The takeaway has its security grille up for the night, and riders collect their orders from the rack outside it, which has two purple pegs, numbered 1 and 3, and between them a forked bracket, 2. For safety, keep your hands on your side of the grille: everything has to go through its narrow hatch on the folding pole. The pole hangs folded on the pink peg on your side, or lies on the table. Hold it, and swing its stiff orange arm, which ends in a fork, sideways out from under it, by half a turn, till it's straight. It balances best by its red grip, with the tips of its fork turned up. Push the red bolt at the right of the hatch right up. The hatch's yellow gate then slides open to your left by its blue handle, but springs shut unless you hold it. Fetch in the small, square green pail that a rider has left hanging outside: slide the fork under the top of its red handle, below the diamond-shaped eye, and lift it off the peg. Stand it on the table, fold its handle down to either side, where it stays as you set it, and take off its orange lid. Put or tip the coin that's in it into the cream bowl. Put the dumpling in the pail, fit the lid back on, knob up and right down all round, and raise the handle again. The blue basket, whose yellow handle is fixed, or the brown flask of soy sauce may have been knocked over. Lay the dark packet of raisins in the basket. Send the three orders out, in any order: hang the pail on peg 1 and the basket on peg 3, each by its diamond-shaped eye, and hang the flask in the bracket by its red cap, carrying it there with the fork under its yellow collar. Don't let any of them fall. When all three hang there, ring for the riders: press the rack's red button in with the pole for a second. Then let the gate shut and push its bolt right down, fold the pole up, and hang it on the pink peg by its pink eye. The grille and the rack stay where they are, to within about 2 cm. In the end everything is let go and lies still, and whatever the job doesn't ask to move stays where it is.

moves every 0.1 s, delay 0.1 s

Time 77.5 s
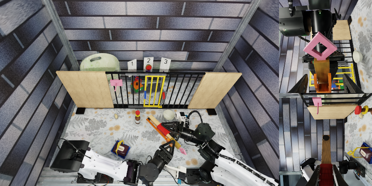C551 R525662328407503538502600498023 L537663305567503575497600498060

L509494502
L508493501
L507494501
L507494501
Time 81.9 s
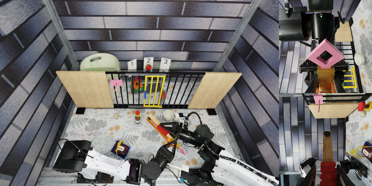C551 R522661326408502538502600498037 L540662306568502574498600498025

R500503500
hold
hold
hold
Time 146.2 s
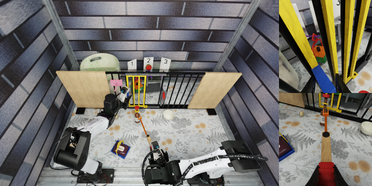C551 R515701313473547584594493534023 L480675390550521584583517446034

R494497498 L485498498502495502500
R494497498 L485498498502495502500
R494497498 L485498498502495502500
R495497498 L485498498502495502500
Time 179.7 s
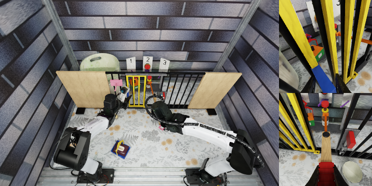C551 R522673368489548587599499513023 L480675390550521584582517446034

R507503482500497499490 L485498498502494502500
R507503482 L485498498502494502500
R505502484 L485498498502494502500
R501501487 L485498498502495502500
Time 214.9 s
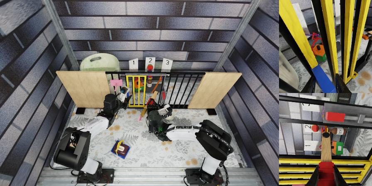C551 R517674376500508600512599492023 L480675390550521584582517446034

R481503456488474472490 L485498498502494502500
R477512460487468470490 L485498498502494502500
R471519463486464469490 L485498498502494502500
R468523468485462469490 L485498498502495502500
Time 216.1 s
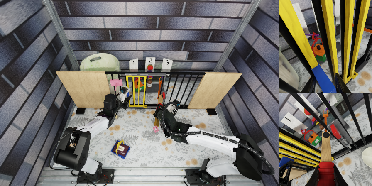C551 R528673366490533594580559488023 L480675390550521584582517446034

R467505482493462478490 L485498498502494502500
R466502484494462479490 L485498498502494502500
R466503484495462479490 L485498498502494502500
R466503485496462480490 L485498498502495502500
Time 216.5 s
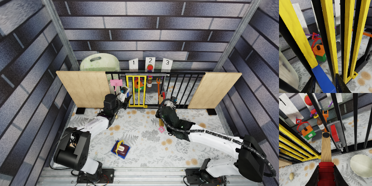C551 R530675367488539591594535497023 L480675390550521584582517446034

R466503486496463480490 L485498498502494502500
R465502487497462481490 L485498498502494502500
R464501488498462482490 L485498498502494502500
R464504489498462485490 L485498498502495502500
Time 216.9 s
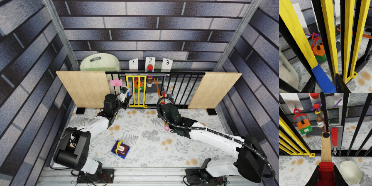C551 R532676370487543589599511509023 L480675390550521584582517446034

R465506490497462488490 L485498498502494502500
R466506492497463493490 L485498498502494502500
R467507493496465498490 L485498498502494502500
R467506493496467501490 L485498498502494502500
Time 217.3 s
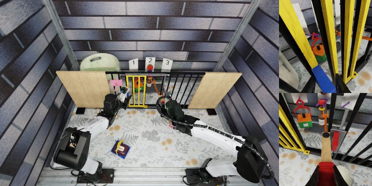C551 R534677373482545587597495523023 L480675390550521584582517446034

R467507492496468503490 L485498498502494502500
R466507490496471504490 L485498498502494502500
R466507489496473505490 L485498498502494502500
R466507488496476506490 L485498498502495502500
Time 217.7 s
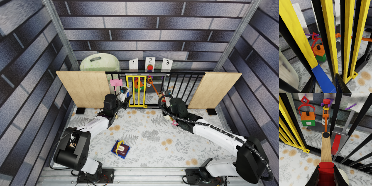C551 R535677375474547584594492533023 L480675390550521584582517446034

R465507488496477506490 L485498498502495502500
R465506488496479506490 L485498498502494502500
R465506488496479507490 L485498498502494502500
R465506488496479507490 L485498498502494502500
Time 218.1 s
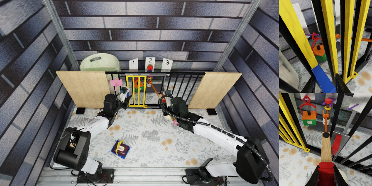C551 R535677375473547584593492535023 L480675390550521584582517446034

R465506488496479507490 L485498498502495502500
R465506488496479507490 L485498498501495502500
R465506488496480507490 L485498498502494502500
R466506485496480507490 L485498498502495502500
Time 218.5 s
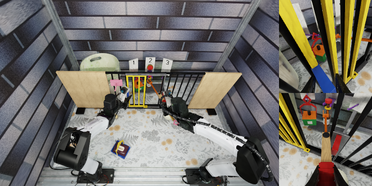C551 R535677375472547584593492536023 L480675390550521584582517446034

R468506483496480507490 L485498498502495502500
R469506481496480507490 L485498498502495502500
R470506478496480507490 L485498498502495502500
R472506475496480507490 L485498498502494502500
R473506472496480507490 L485498498502495502500
R475505470496480506490 L485498498501495502500
R475504469496480506490 L485498498502494502500
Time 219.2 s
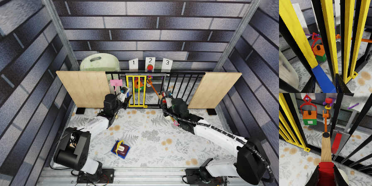C551 R536678374471547584593492536023 L480675390550521584582517446034

R475502471496481506490 L485498498502494502500
R475502471496481505490 L485498498502494502500
R475502471495481505490 L485498498502495502500
R476503469495482505490 L485498498502495502500
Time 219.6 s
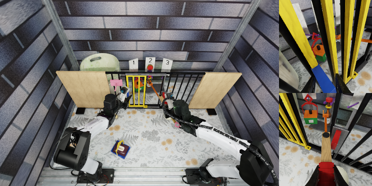C551 R537678372470546584593493537023 L480675390550521584582517446034

R475504471495482505490 L485498498502495502500
R475505473495482505490 L485498498502494502500
R474505476495482504490 L485498498502494502500
R473506476495482504490 L485498498502495502500
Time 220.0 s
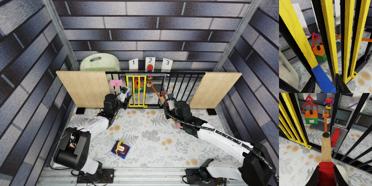C551 R537677370470546584592493537023 L480675390550521584582517446034

R473506476495482504490 L485498498502494502500
R473506476495482504490 L485498498502494502500
R474506478495483504490 L485498498501494502500
R474505482495483504490 L485498498501494502500
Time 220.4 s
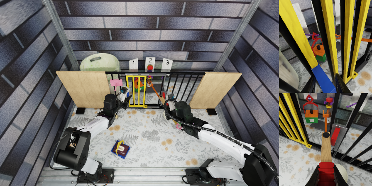C551 R538678369469546583592493538023 L480675390550521584582517446034

R473504485495484505490 L485498498502495502500
R476502487496485505490 L485498498502495502500
R479501489497487505490 L485498498502494502500
R482500491497489504490 L485498498502495502500
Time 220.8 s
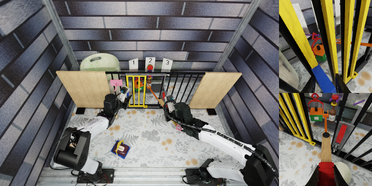C551 R535679366464548580590494543023 L480675390550521584582517446034

R486500493498491504490 L485498498502494502500
R489499495498493503490 L485498498501494502500
R492499497499496502490 L485498498502495502500
R496499499 L485498498502495502500
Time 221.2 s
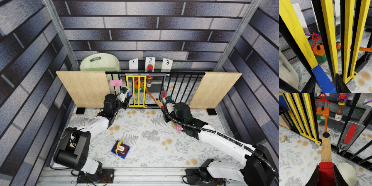C551 R532679365458548577587497549023 L480675390550521584582517446034

R498499500 L485498498502495502500
L485498498502494502500
L485498498502495502500
L485498498502495502500
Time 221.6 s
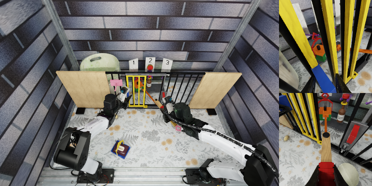C551 R531679364456548576586498551023 L480675390550521584582517446034

L485498498502495502500
L485498498502495502500
L485498498502495502500
L485498498502495502500
L485498498502494502500
R497497505 L485498498502494502500
R494496510 L485498498502495502500
R491494514 L485498498502495502500
R489492516 L485498498502494502500
R493491512 L485498498502494502500
R494491512 L485498498502495502500
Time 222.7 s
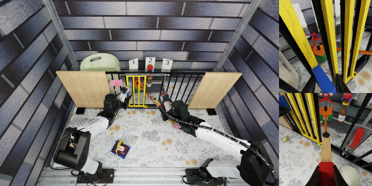C551 R529679367457550575586498551023 L480675390550521584582517446034

R494491511 L485498498502495502500
R493491512 L485498498502495502500
R496492510 L485498498502494502500
R496493509 L485498498502495502500
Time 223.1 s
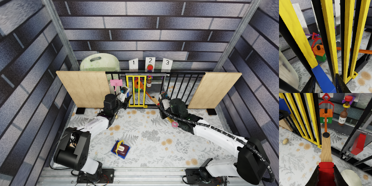C551 R527678370457549575586498551023 L480675390550521584582517446034

R496493509 L485498498502495502500
R495493511 L485497498502494502500
R495493511 L485498498502495502500
R497493509 L485498498502495502500
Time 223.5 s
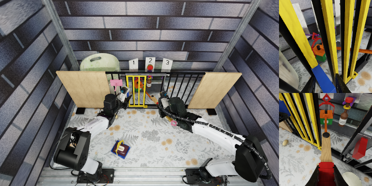C551 R526678371457549575586498551023 L480675390550521584582517446034

R499494507 L485498498502494502500
R500495505 L485498498502494502500
R500495505 L485498498502494502500
R500495505 L485498498502495502500
R500495505 L485498498502494502500
R499495504 L485498498502495502500
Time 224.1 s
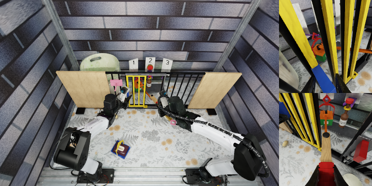C551 R525677372457549575586498551023 L480675390550521584582517446034

R500496503 L485498498502494502500
R501497502 L485498498502495502500
R501498502 L485498498502495502500
R501498501 L485498498502494502500
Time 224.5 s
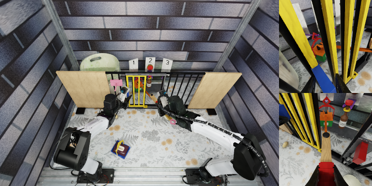C551 R525677373457549576586498551023 L480675390550521584582517446034

L485498498502495502500
L485498498502494502500
L485498498502495502500
L485498498502495502500
R497499505 L485498498502495502500
R494499509 L485498498502494502500
R495500509 L485498498501494502500
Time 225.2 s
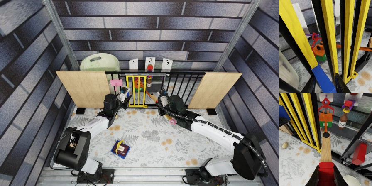C551 R524676374457548576586498550023 L480675390550521584582517446034

R495501509 L485498498501494502500
R496502507 L485498498502495502500
R495501508499501500490 L485498498502494502500
R496501505 L485498498502494502500
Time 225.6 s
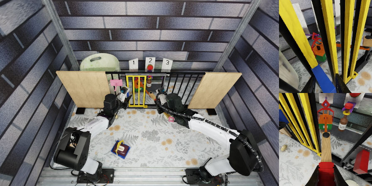C551 R523676377457548576587498550023 L480675390550521584582517446034

R497502505 L485498498501494502500
R497503505 L485498498501495502500
R496503506 L485498498502495502500
R496503506 L485498498502495502500
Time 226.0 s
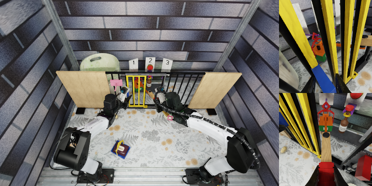C551 R521675379457548577587498550023 L480675390550521584582517446034

R498503504 L485498498502494502500
R500503502 L485498498502494502500
R501503500 L485498498501494502500
R501503500 L485498498502494502500
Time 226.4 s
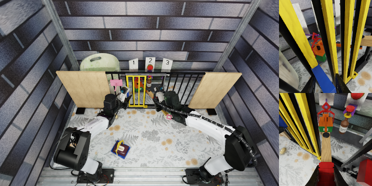C551 R520675380457548577587498550023 L480675390550521584582517446034

R500503500 L485498498502495502500
R500503500 L485498498502494502500
R500503500 L485498498502495502500
R500502500 L485498498502494502500
L485498498502494502500
L485498498502494502500
L485498498502494502500
R501498499 L485498498502495502500
R501494499501500501490 L485498498502495502500
R501492499 L485498498502494502500
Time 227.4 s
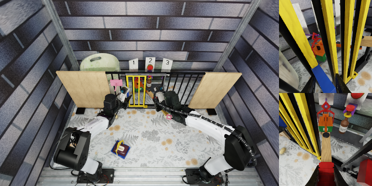C551 R520676380457548577587498550023 L480675390550521584582517446034

R501490499502500501490 L485498498502494502500
R501490499 L485498498502494502500
R502491498 L485498498501495502500
R502493498 L485498498502494502500
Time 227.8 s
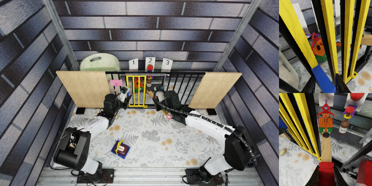C551 R520675381457547577587499550023 L480675390550521584582517446034

R502493498 L485498498502494502500
R502493498 L485498498501494502500
R502493498 L485498498502494502500
R502493498 L485498498502494502500
R501493498 L485498498502495502500
R501494498 L485498498502495502500
R501496498 L485498498502495502500
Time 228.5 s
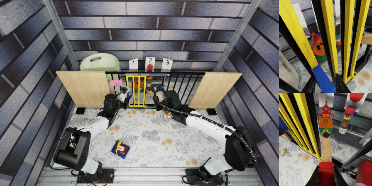C551 R520674380457547577587499550023 L480675390550521584582517446034

R500497499 L485498498502494502500
R500498500 L485498498502494502500
R499498500 L485498498501494502500
R499498500 L485498498502495502500
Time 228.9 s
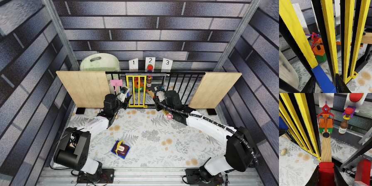C551 R521673380457547577587499550023 L480675390550521584582517446034

L485498498502495502500
L485498498501494502500
L485498498501494502500
L485498498502494502500
L485498498502494502500
L485498498502495502500
L485498498502494502500
L485498498501495502500
L485498498501494502500
L485498498502495502500
L485498498501494502500
L485498498502494502500
L485498498502494502500
R500498501 L485498498502495502500
R500497500 L485498498501494502500
R500495500 L485498498502494502500
R499494500501500501490 L485498498502494502500
R500495500 L485498498502494502500
R500496501 L485498498501494502500
R501497499 L485498498502494502500
R502497497 L485498498502494502500
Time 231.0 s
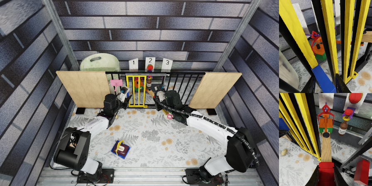C551 R521673380456546577587499550023 L480675390550521584582517446034

R503498495 L485498498502494502500
R504500494 L485498498502495502500
R503502495 L485498498501495502500
R503502496 L485498498502494502500
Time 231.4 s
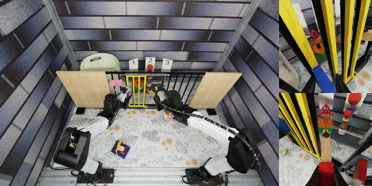C551 R521672379456546577587499550023 L480675390550521584582517446034

R503502497 L485498498502494502500
R503502498 L485498498502495502500
R503502498 L485498498502494502500
R502502498 L485498498502495502500
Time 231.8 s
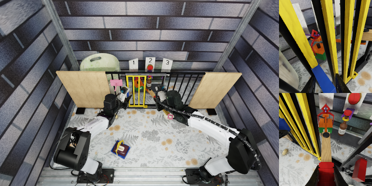C551 R521672379456546577587499550023 L480675390550521584582517446034

R502502498 L485498498502494502500
R501502499 L485498498501495502500
L485498498502494502500
L485498498501494502500
